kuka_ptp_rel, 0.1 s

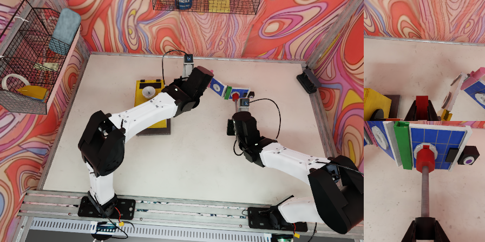R joints 32 84 34 14 26 16, 360 -167 94, 85 1 -53, 3 -100 3, 19. L joints -42 109 89 -20 -40 -29, 455 40 197, 86 9 -50, 10 -99 0, 11. Camera -87 24 853, 48 3 -88, 6 -100 0

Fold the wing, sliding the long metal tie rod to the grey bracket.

R: PTP_REL {A1 0.10, A2 0.10, A3 0.08, A4 -0.03, A5 0.24, A6 -0.22}
R: GRIP(0.0)
L: GRIP(0.0)
